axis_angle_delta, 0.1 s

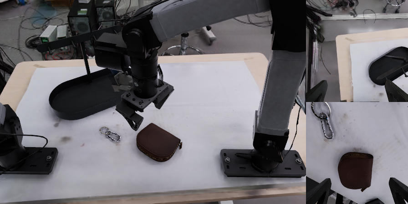R 92 -19 85, 1 -2 -100, 79 -62 2, 92. L 278 350 317, 48 0 -88, -2 -100 -1, 92. Camera -326 -36 550, 71 0 -71, 1 -100 1

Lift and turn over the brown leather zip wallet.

right position: -0.3 0.3 -0.9; rotation: 0.19 0.39 0.90 1.3
